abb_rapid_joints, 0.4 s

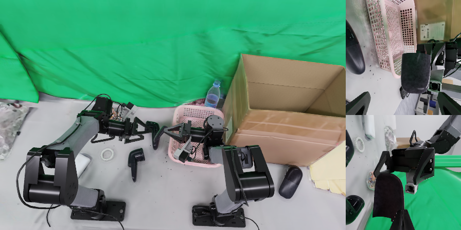R joints 9 90 27 58 -75 -95, 270 -17 183, 10 99 -2, 3 1 100, 3. L joints -2 83 53 -44 66 -6, 264 71 166, 7 -91 -41, -14 -42 90, 92. Camera -109 -40 877, 55 0 -84, 4 -100 2
T_ROB_R: MoveAbsJ [8.7,90.5,26.8,57.8,-75.1,-94.9], vmax, fine, tool0;
T_ROB_R: g_MoveTo 3.0;
T_ROB_L: MoveAbsJ [-2.2,83.3,52.5,-43.6,65.6,-6.2], vmax, fine, tool0;
T_ROB_L: g_MoveTo 91.7;

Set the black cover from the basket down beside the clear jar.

T_ROB_R: g_MoveTo 0.0;
T_ROB_L: MoveAbsJ [-2.4,82.7,52.7,-43.2,69.2,-6.1], vmax, fine, tool0;
T_ROB_L: g_MoveTo 92.0;
